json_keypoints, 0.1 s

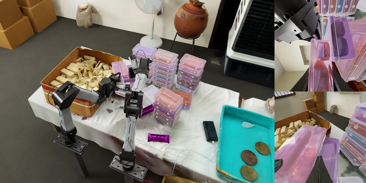R 544 43 233, 41 80 -44, 84 -52 -14, 3. L 468 82 229, 100 1 -3, -3 2 -100, 41. Camera -462 -466 1200, 63 28 -72, 41 -91 0
{"right": {"points": [494.1, -53.0, 286.4, 534.1, 48.5, 235.0, 553.6, 36.6, 231.9]}, "left": {"points": [347.9, 81.2, 232.9, 466.7, 82.7, 198.4, 468.9, 81.6, 259.2]}}

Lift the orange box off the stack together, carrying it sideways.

{"right": {"points": [485.1, -48.2, 310.2, 524.2, 53.9, 259.5, 543.5, 42.3, 256.2]}, "left": {"points": [350.1, 78.2, 259.8, 469.8, 77.4, 233.3, 470.4, 76.9, 283.2]}}
